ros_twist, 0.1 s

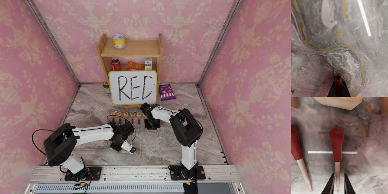R 278 -111 13, 3 -2 -100, 0 -100 2, 16. L 154 102 16, 0 2 -100, -88 48 1, 11. Camera -122 -64 874, 63 0 -78, -1 -100 -1

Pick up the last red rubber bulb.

right_twist: {linear: {x: -0.078, y: 0.037, z: 0.070}, angular: {x: 0.00, y: 0.00, z: -0.03}}
right_gripper: {position: 0.015}
left_twist: {linear: {x: 0.022, y: -0.003, z: 0.087}, angular: {x: -0.52, y: -0.43, z: -0.31}}
left_gripper: {position: 0.008}
